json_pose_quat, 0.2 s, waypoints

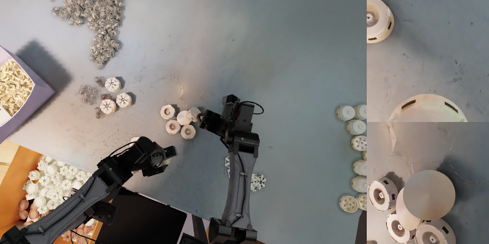R 501 -67 109, 18 53 -83, 3 -84 -53, 80. L 306 42 105, 24 -49 -84, -78 -61 14, 61. Camera 383 -11 897, 9 4 -99, 36 -93 0
{"right": {"position": [0.501, -0.067, 0.109], "rotation": [0.279, -0.956, 0.012, -0.089], "gripper": 0.080}, "left": {"position": [0.306, 0.042, 0.105], "rotation": [0.179, 0.871, -0.402, 0.219], "gripper": 0.061}}

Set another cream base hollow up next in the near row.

{"right": {"position": [0.503, -0.054, 0.132], "rotation": [0.236, -0.952, -0.098, -0.167]}, "left": {"position": [0.251, 0.060, 0.101], "rotation": [0.125, 0.870, -0.388, 0.279], "gripper": 0.051}}
